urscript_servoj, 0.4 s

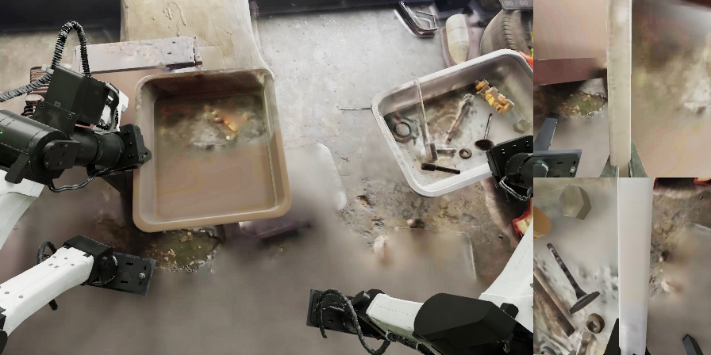R joints -28 88 93 -66 -2 33, 325 -457 493, 44 -20 -87, -80 -53 -29, 6. L joints -11 61 68 -73 14 -35, 213 208 460, 33 -31 -89, 29 -86 41, 6. Camera 21 0 1057, 31 -4 -95, 18 -98 10
servoj([-0.4936, 1.5327, 1.6163, -1.1522, -0.0348, 0.5694]) # right
rq_move(239) # right
servoj([-0.1912, 1.0693, 1.1793, -1.2693, 0.2440, -0.6099]) # left
rq_move(239) # left

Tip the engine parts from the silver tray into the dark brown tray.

servoj([-0.3803, 1.6100, 1.8259, -1.2162, -0.2404, 0.4163]) # right
rq_move(255) # right
servoj([-0.4754, 1.0086, 1.0723, -1.1379, 0.0690, -0.9077]) # left
rq_move(255) # left
